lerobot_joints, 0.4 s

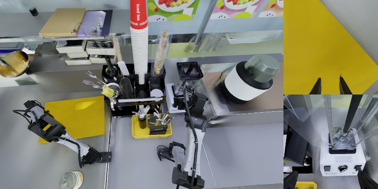R joints -20 53 66 -49 -14 -11, 278 -322 318, 83 -2 -56, -2 -100 1, 92. L joints 52 126 102 -50 -9 -93, 285 670 74, 5 32 -95, 55 78 30, 26. Camera -85 -48 974, 53 -3 -85, -6 -100 -1
{"right_j1.pos": -19.7, "right_j2.pos": 53.3, "right_j3.pos": 66.0, "right_j4.pos": -48.7, "right_j5.pos": -14.5, "right_j6.pos": -10.8, "right_grip.pos": 100, "left_j1.pos": 51.8, "left_j2.pos": 126.0, "left_j3.pos": 102.5, "left_j4.pos": -50.3, "left_j5.pos": -8.5, "left_j6.pos": -92.9, "left_grip.pos": 29}

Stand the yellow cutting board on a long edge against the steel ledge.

{"right_j1.pos": -19.7, "right_j2.pos": 53.3, "right_j3.pos": 66.0, "right_j4.pos": -48.7, "right_j5.pos": -14.5, "right_j6.pos": -10.8, "right_grip.pos": 100, "left_j1.pos": 47.7, "left_j2.pos": 131.4, "left_j3.pos": 108.2, "left_j4.pos": -45.7, "left_j5.pos": -3.3, "left_j6.pos": -88.1, "left_grip.pos": 20}
